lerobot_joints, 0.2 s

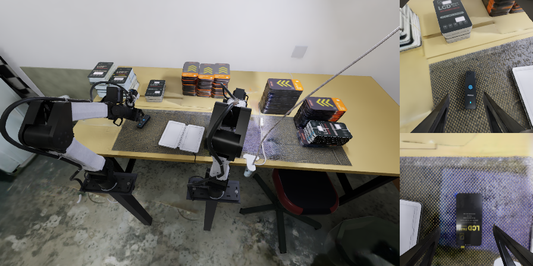R joints -13 83 49 -33 -5 -13, 314 -287 74, 41 1 -91, 1 -100 -1, 88. L joints -2 79 38 -7 9 11, 357 193 85, 66 -17 -73, -27 -96 -2, 57. Camera -277 -185 737, 63 5 -78, 7 -100 0
{"right_j1.pos": -13.5, "right_j2.pos": 82.8, "right_j3.pos": 49.2, "right_j4.pos": -33.4, "right_j5.pos": -5.4, "right_j6.pos": -12.6, "right_grip.pos": 96, "left_j1.pos": -2.1, "left_j2.pos": 79.5, "left_j3.pos": 38.2, "left_j4.pos": -6.7, "left_j5.pos": 8.9, "left_j6.pos": 11.0, "left_grip.pos": 62}

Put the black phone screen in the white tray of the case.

{"right_j1.pos": -14.1, "right_j2.pos": 84.3, "right_j3.pos": 48.1, "right_j4.pos": -30.8, "right_j5.pos": -5.4, "right_j6.pos": -12.9, "right_grip.pos": 95, "left_j1.pos": -2.5, "left_j2.pos": 81.3, "left_j3.pos": 37.0, "left_j4.pos": -3.5, "left_j5.pos": 10.7, "left_j6.pos": 10.9, "left_grip.pos": 62}
